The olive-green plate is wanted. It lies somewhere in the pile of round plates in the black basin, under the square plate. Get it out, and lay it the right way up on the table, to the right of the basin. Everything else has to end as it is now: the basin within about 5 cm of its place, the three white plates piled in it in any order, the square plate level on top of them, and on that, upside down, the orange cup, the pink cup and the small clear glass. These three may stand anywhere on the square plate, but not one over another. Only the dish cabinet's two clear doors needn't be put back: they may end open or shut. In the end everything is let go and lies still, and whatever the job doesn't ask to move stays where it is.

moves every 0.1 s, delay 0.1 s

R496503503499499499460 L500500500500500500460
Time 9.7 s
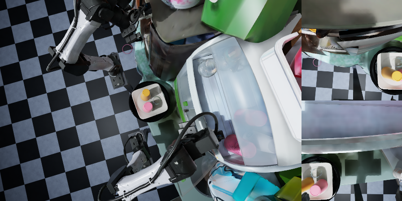C584 R547665230544589515532501405092 L485663345543589517533502406092

R493506505498497499460 L500500500500500500460
R484512511496494497460 L500500500500500500460
R479513514495493494464 L500500500500500500468
R470519519493490491477 L500500500500500500480
R466523522491489489494 L500500500500500500495
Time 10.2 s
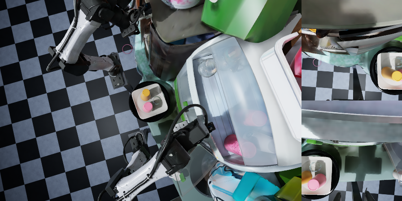C584 R537673238543589516547493412017 L485663345543589517533502406021

R462528524489488488500
R462530525489488487500
R463530525489489486500
R464529526490489486500
R466530528491489485500
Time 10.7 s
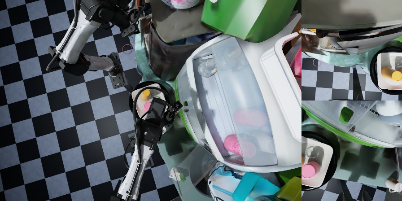C584 R516688250549586514567473431017 L485663345543589517533502406021

R465534529491489486500
R465537525491488486500
R465539522492487486500
R465543515491486486500
R464546511491486486500
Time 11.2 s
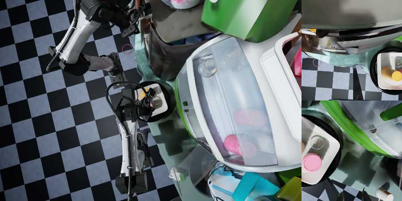C584 R499705259556582514576456453017 L485663345543589517533502406021

R464549507491485487500
R464551505492485487500
R464552503491484487500
R463552503491483488500
R463552504491483488500
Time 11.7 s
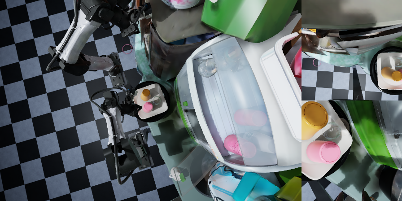C584 R481729260563576516578440481017 L485663345543589517533502406021

R463552503491482488500
R464552505492483489500
R463550510494483491500
R469549513495484492500
R476550512495484492500
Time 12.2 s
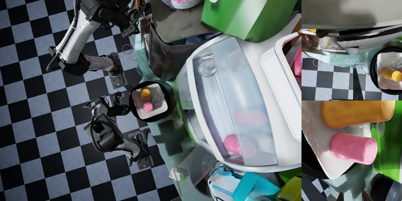C584 R465756260568571520570430509017 L485663345543589517533502406021

R488548511495487493500
R495546511495488493500
R501538511497490494500
R504532511498491495500
R505521509499493495500
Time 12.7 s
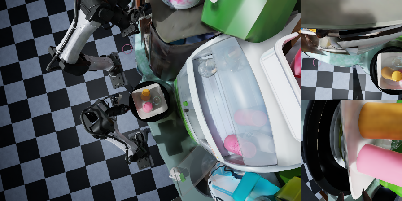C584 R464774262568569524566428520017 L485663345543589517533502406021

R505514509499495495500
R504506509500496496500
R502502509501497497500
R502500508501498498500
R502500507502499498500
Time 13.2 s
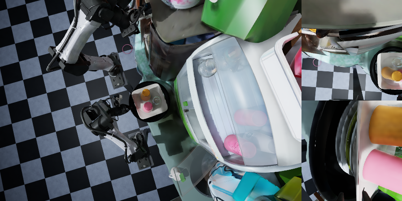C584 R465777262569568524564427525017 L485663345543589517533502406021

R501500507502499498500
R501500507502499498500
R502500505
R502500503
hold
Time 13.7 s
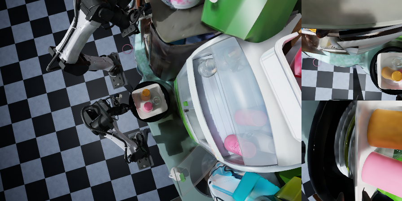C584 R465777264569567526563426524017 L485663345543589517533502406021

hold
hold
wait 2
R505503502
R510505504
R520510506
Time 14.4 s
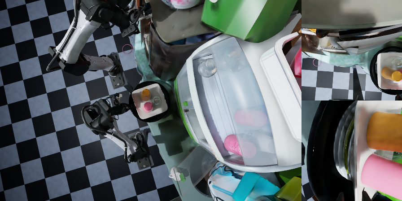C584 R465778267568568528564427521017 L485663345543589517533502406021

R528514505498499498500
R530515500496498496500
R527514497495498496500
R519510496495497496500
R514507496496498497500
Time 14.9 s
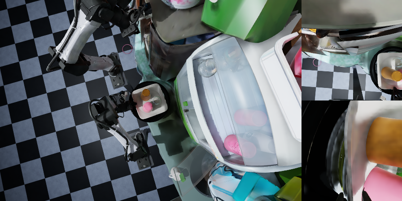C584 R474784270568568528564426521017 L485663345543589517533502406021

R509503495496498497500
R506501494497498498500
R504500494498499499500
R504500493
R504499494
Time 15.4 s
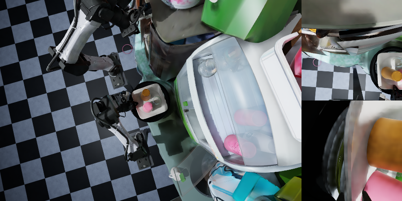C584 R475785270569567528563426523017 L485663345543589517533502406021

R504500494
R502499496
R501499498
hold
hold
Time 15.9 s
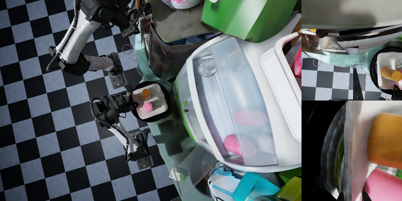C584 R476785268569567527563426524017 L485663345543589517533502406021

hold
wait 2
R500499500500500500482
R500499501500500500482
R500498502501500499492
R500497503502500499492
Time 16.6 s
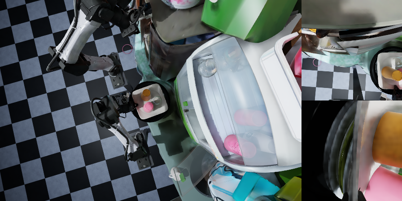C584 R476786268568568526563427526008 L485663345543589517533502406021

R500497504502500499492
R500497504
R500497504
R500495504
R500492504
R500486503
R500479504
R500473504
R499469506503500499492
R499473506503500498492
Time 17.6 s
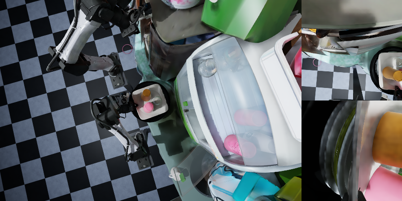C584 R476781267568569525564427525008 L485663345543589517533502406021

R500478505503499498492
R501484504502499498492
R501487504
R500488505502499498492
R500488505502499498492
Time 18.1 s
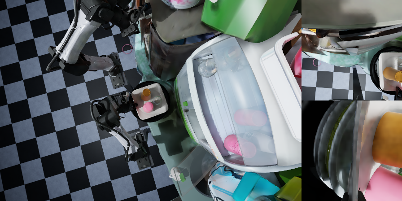C584 R476779267568569525564427525008 L485663345543589517533502406021

R500488505502499498492
R500488505502499498492
R500490505503499498492
R501493504
R501496501
R501498499
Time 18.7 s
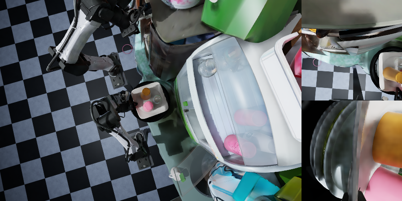C584 R476776269569567526563426524008 L485663345543589517533502406021

hold
hold
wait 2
R496500498 L500504496501502500505
R492500495499499501492 L501508492502504500505
R483500490 L502518483505508500500
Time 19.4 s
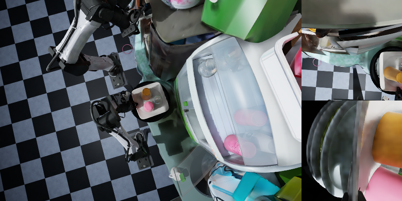C584 R476775267571566526561425524008 L486665343543589516530503405025

R473500487500497502492 L503524475508511500500
R462501481501497503492 L501533467510514500500
R454502479502498504492 L501538465512514501500
R445503473503499505492 L501542465513513501500
R441505467503499506492 L502542468514511500500
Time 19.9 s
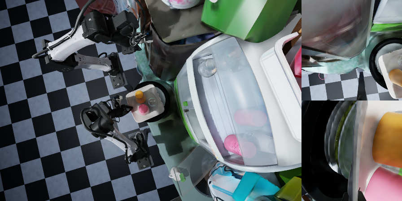C584 R463772260570565531557424530008 L488677326549586513501514401025

R441509460502499506492 L502542471515510499500
R445513454500499505492 L504540472516509498500
R450517450498498504492 L503540473516509496500
R453520446497497502492 L502542473516509495500
R457521443496495501492 L496549473515510495500
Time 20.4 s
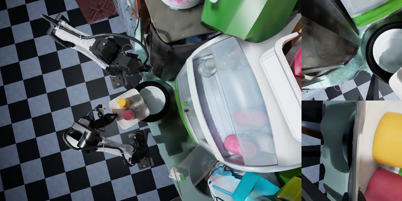C584 R437770245562566542557425534008 L488696308553584513473531409025

R458522442495493500492 L492553472515511495500
R462523440495491499492 L486558472515512495500
R464524439495489498492 L484559471514512495500
R466524439495488498492 L482561472514513494500
R467524439495488497492 L481561472513513494500
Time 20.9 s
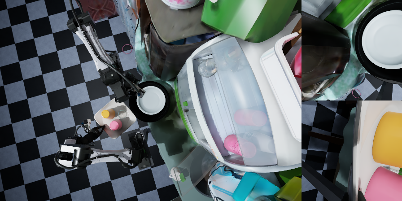C584 R416773223549567555550426545008 L482723291557581514450548428025

R468524441495488496492 L480561472513514494500
R469525442495488496492 L480561472513515495500
R474525447496489495492 L481560473512516495500
R478524451496489495492 L482560474513517495500
R485523460496492495492 L485558478512516495500
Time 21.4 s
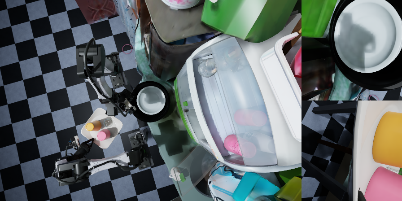C584 R397775202535568565539426555008 L472752276562578513435560453025

R490522467496493495492 L489557476509514496500
R497520476497496494492 L496554482507512496500
R501520482497497493492 L501552488507510496500
R507519489497498493492 L506543496507509496500
R510519493497499493492 L509536498506507496500
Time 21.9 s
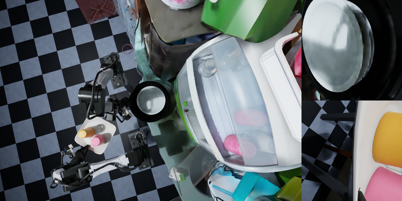C584 R391777193529568567535427559008 L468777268564576510430563466025

R512518495497500493492 L511522500505506496500
R512518495497500493492 L511513501504504496500
R512518495497500493492 L510504503503503497500
R512517495497500493492 L508501502502502497500
R512515495497500494492 L506499503502501497500
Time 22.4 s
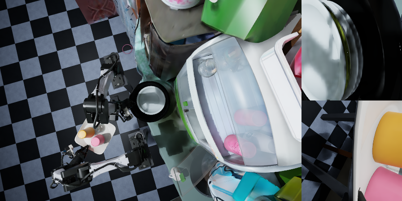C584 R391779193530568567533426559008 L470784267564576509429564471025

R508509495497501496492 L505499504503501497500
R504504496 L505498504502501497500
R501501498 L505499504502501497500
L504499504502501497500
L503499503
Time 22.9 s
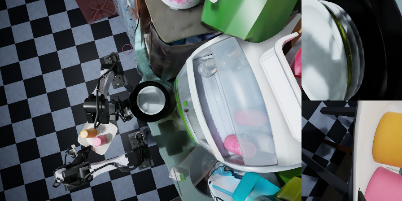C584 R394781192533568565531427561008 L471784268566575509429565473025

L502499501
hold
hold
hold
hold
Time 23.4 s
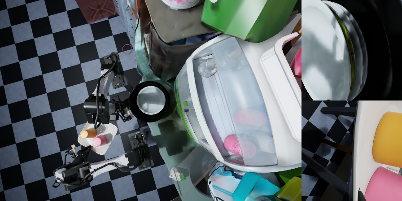C584 R394781192533568565531427561008 L472784268567574509430567473025

L503505499501499498500
L506509499502500495500
L512515499503500492500
L517517499503500491500
L517514499502500493500
L515510500501500496500
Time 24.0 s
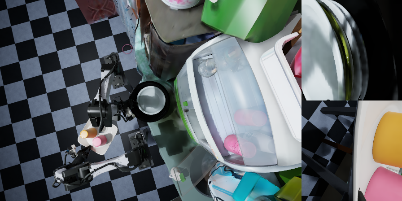C584 R394781192533568565531427561008 L476790268572568512436572475025

L512507499
L511507500
L508506500
L506505500
L502503500
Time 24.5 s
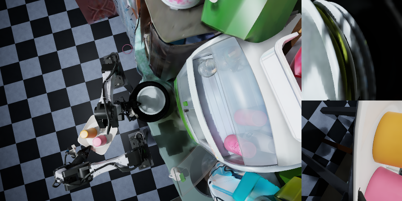C584 R394781192533568565531427561008 L480793268574567512438574474025

L500503500
L500502500
L500502500
L500502500
L500502499
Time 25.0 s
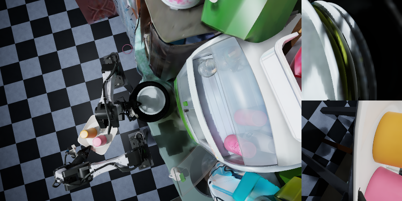C584 R394781192533568565531427561008 L480793268574567512437574476025

L500502500
L500502501
L500502502
L500502502
L500502502
L500502502
L500501502
L501502501
L502503500
L502503500
L502503500
L502502500
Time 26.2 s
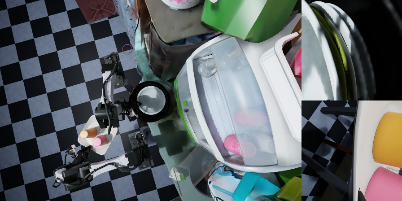C584 R394781192533568565531427561008 L481793268573567512437574477025

L502502500
L502502501
L502502500
L501502501
L501502500
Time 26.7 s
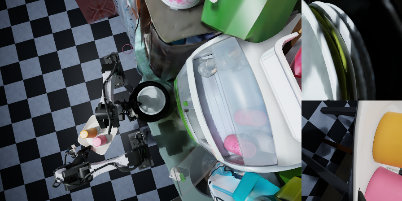C584 R394781192533568565531427561008 L481793268573567512436574477025

L501502501
L501502501
L501502501
L501502501
L501502500
L500501500499499500475
L500500500500499500475
L499499499500499500491
L497501499499499502492
L497497500500499500492
